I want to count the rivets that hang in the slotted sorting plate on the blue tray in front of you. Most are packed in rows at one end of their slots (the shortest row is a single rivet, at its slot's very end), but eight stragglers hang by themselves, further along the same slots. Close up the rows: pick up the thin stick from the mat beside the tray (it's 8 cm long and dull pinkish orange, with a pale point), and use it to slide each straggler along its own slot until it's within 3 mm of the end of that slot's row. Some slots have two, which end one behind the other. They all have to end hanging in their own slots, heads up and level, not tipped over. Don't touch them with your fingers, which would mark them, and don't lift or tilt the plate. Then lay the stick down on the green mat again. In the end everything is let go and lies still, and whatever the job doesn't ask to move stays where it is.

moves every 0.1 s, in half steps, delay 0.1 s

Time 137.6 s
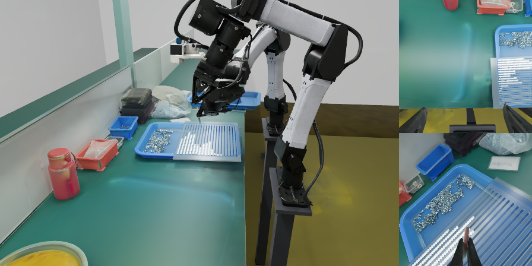C525 R499603515435561546571527565004 L497563437455589508513497599092

R526514546478496466497
R528514547477496465497
R533520553476494462497
R530520544478494466497
R531520542476492467497
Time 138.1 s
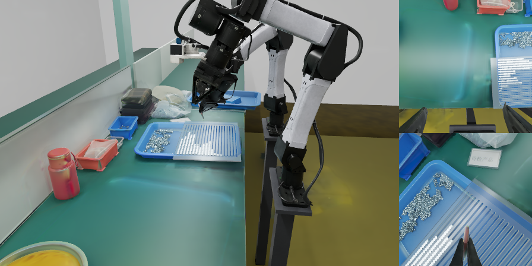C525 R501604529452577541580519557004 L497563437455589508513497599092

R530524546472490465497
R530522539476490469497
R531520537474490470497
R531524542467490469497
R526520534472490474497
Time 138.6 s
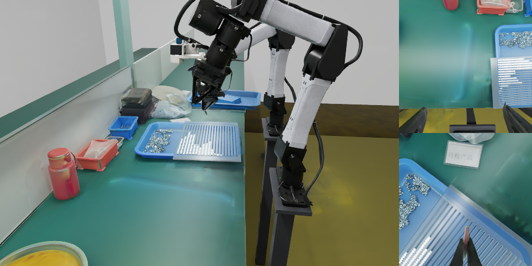C525 R505607545471590532585509551004 L497563437455589508513497599092

R525520532469486474497
R526522534464486474497
R518518527468488479497
R512522526466486479497
R509528531462486477497
